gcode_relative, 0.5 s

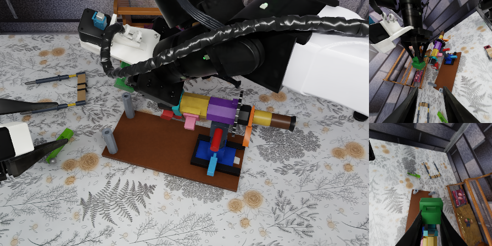R 301 70 268, 45 61 -66, 89 -23 39, 30. L 207 177 263, 51 -81 -29, -69 -19 -69, 49. Camera -30 4 590, 59 -2 -81, -2 -100 1

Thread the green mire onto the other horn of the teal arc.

T1 G91 G1 X0.0 Y-0.6 Z0.6 A1.0 B-0.5 C0.5 S0.0
T2 G91 G1 X0.0 Y0.0 Z0.0 A0.0 B0.0 C0.0 S49.6
